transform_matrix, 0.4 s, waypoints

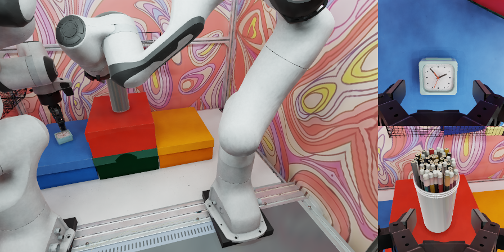R 334 45 394, 80 -12 -59, -14 -99 2, 70. L 412 299 192, 2 -1 -100, -91 -42 -1, 85. Camera -460 -37 644, 83 -21 -52, -25 -97 0
right matrix: 0.589 -0.137 0.796 0.334 -0.061 -0.990 -0.125 0.045 0.806 0.025 -0.592 0.394; gripper: 0.070
left matrix: 0.419 -0.908 0.016 0.412 -0.908 -0.420 -0.011 0.299 0.017 -0.010 -1.000 0.192; gripper: 0.085

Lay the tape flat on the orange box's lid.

right matrix: 0.913 -0.105 0.395 0.279 -0.029 -0.981 -0.193 -0.041 0.408 0.165 -0.898 0.357; gripper: 0.069
left matrix: 0.412 -0.911 0.014 0.414 -0.911 -0.412 -0.022 0.299 0.026 -0.003 -1.000 0.196
